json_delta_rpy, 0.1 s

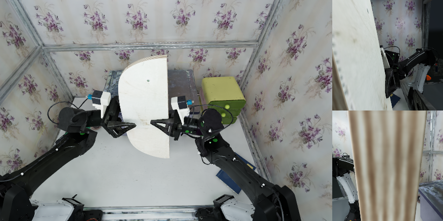R 235 -36 406, 11 98 16, 99 -9 -13, 20. L 226 29 446, -10 -97 23, -99 9 -4, 81. Camera -133 -69 887, 65 -1 -76, -2 -100 0

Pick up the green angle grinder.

{"right": {"position": {"x": -5.2, "y": -13.5, "z": 8.3}, "rotation": {"roll": 1.3, "pitch": -2.4, "yaw": -0.4}, "grip": 0.00}, "left": {"position": {"x": 7.9, "y": 13.4, "z": -12.8}, "rotation": {"roll": 1.5, "pitch": 2.6, "yaw": 0.4}, "grip": 1.00}}
